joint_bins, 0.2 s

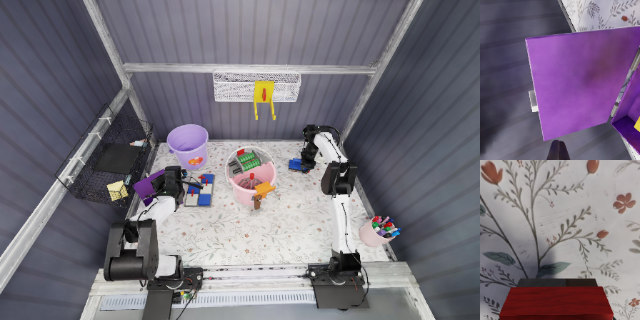R joints 3 150 144 -84 1 105, 496 -292 59, 0 0 -100, -97 24 0, 56. L joints -1 78 38 3 -45 67, 344 422 152, 55 71 -44, -36 -27 -89, 0. Camera -141 71 878, 64 -2 -76, -2 -100 1

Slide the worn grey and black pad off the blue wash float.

127 127 121 133 126 127 39 128 128 128 128 128 128 0
